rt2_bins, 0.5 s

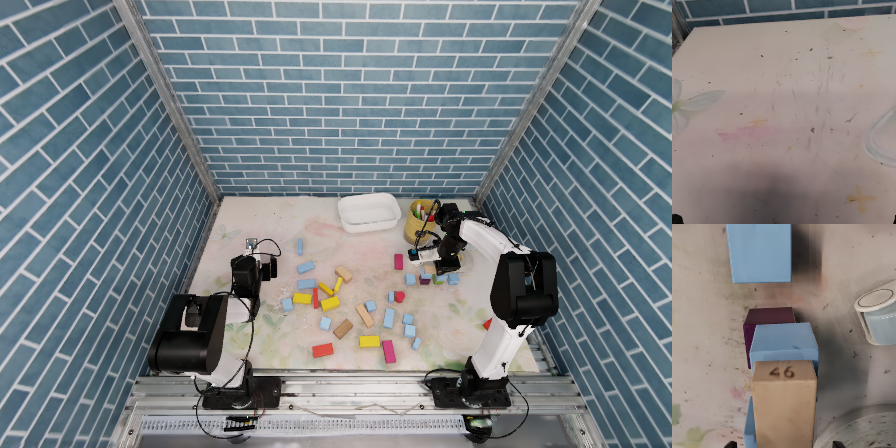R 351 -284 87, 3 0 -100, 100 -2 3, 42. L 381 320 97, 91 13 -40, 9 -99 -11, 94. Camera -122 62 884, 64 -1 -77, 0 -100 1

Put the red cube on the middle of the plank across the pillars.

0 126 127 154 127 129 123 140 128 128 128 128 128 128 0
